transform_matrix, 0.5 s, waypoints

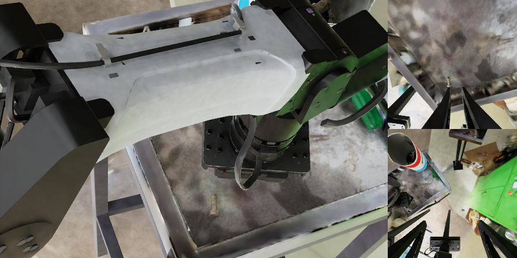R 276 -270 302, 48 0 -88, 2 -100 1, 95. L 311 -22 66, 8 4 -100, 24 -97 -2, 22. Camera -7 16 692, 49 3 -87, 27 -96 12
right matrix: 0.879 0.019 0.476 0.276 0.022 -1.000 -0.001 -0.270 0.476 0.011 -0.880 0.302; gripper: 0.095
left matrix: 0.967 0.244 0.079 0.311 0.241 -0.970 0.037 -0.022 0.085 -0.017 -0.996 0.066; gripper: 0.022

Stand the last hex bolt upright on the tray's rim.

right matrix: 0.879 0.019 0.476 0.276 0.022 -1.000 0.000 -0.270 0.476 0.011 -0.879 0.302
left matrix: 0.930 0.244 -0.275 0.294 0.243 -0.969 -0.039 -0.015 -0.276 -0.030 -0.961 0.048
